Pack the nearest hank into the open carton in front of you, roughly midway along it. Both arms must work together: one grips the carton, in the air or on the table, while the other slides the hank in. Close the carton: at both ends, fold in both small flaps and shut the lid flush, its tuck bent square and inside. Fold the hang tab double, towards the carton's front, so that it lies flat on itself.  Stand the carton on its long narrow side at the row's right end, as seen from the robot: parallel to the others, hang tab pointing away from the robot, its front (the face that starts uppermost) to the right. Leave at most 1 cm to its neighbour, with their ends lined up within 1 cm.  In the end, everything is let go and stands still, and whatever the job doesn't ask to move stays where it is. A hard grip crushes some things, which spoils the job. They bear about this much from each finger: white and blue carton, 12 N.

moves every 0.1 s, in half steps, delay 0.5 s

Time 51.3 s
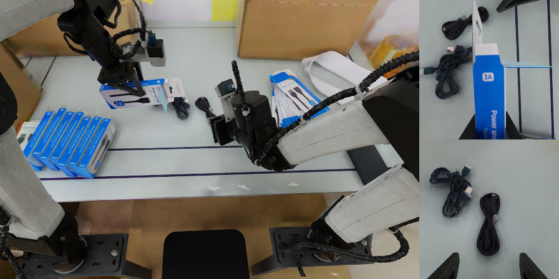C557 R510623352460552576589500546062 L462601352542591498503496400022

R463516550505502503500
R464490549512502509500
R471488544512502509500
R476492537511502507500
R479498535511502507500
R479498532509502505500
R481496530509502505500
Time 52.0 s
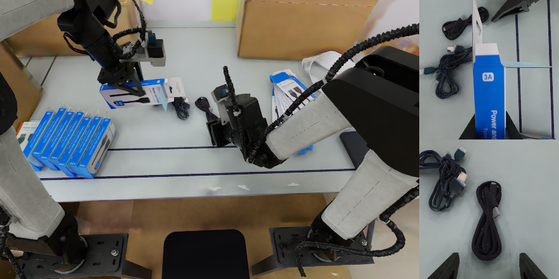C557 R508631355463556574589499546062 L462601352542591498503496400022

R482494529511502507500
R483496526511502507500
R486496524508502507500
R486492521507502505494
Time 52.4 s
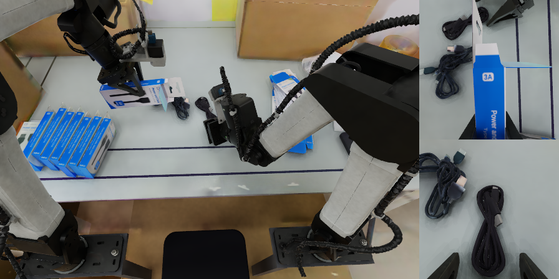C557 R507634357463556574589499546062 L462601352542591498503496400022

R488492520505502503494
R488492520505500503488
R488492520505500503488
R488492520505500503488
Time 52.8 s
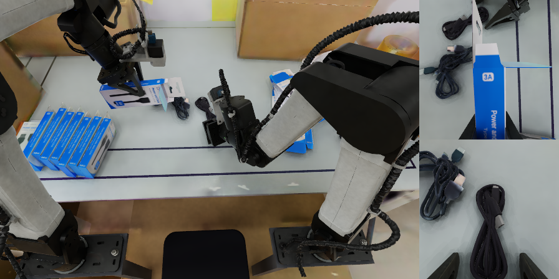C557 R506635358462554575589499546062 L462601352542591498503496400022

R488494514505500503488
R492494509505500503488
R495496504504500502488
R497496502503500500488
